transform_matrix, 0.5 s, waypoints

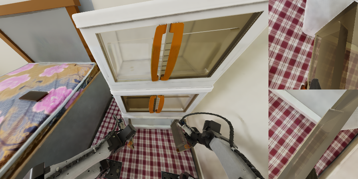R 257 -296 243, 37 23 -90, 67 -74 8, 0. L 209 125 242, 49 4 -87, 43 -88 20, 0. Camera 55 -4 885, 69 16 -71, 15 -99 -7
right matrix: 0.646 0.667 0.372 0.257 0.631 -0.740 0.232 -0.296 0.430 0.085 -0.899 0.243; gripper: 0.000
left matrix: 0.762 0.428 0.486 0.209 0.472 -0.881 0.036 0.125 0.443 0.201 -0.873 0.242; gripper: 0.000

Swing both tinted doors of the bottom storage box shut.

right matrix: 0.472 0.744 0.473 0.269 0.635 -0.659 0.403 -0.233 0.611 0.110 -0.784 0.246
left matrix: 0.597 0.423 0.681 0.240 0.546 -0.837 0.041 0.073 0.587 0.348 -0.731 0.246
